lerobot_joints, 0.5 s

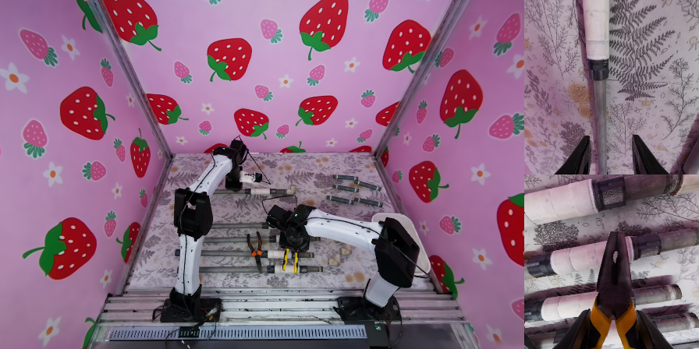R joints 56 98 72 -61 9 66, 202 -58 77, 15 -3 -99, -20 -98 0, 43. L joints -18 127 119 -70 -4 73, 460 173 105, 18 2 -98, -98 1 -18, 38. Camera -133 45 894, 64 1 -77, -1 -100 -2
{"right_j1.pos": 55.7, "right_j2.pos": 98.2, "right_j3.pos": 71.7, "right_j4.pos": -61.4, "right_j5.pos": 8.9, "right_j6.pos": 66.3, "right_grip.pos": 46, "left_j1.pos": -17.9, "left_j2.pos": 127.5, "left_j3.pos": 119.0, "left_j4.pos": -70.2, "left_j5.pos": -4.3, "left_j6.pos": 73.0, "left_grip.pos": 41}

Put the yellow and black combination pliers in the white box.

{"right_j1.pos": 51.3, "right_j2.pos": 93.4, "right_j3.pos": 74.0, "right_j4.pos": -69.4, "right_j5.pos": 8.6, "right_j6.pos": 60.8, "right_grip.pos": 0, "left_j1.pos": -17.9, "left_j2.pos": 127.5, "left_j3.pos": 119.0, "left_j4.pos": -70.2, "left_j5.pos": -4.3, "left_j6.pos": 73.0, "left_grip.pos": 40}
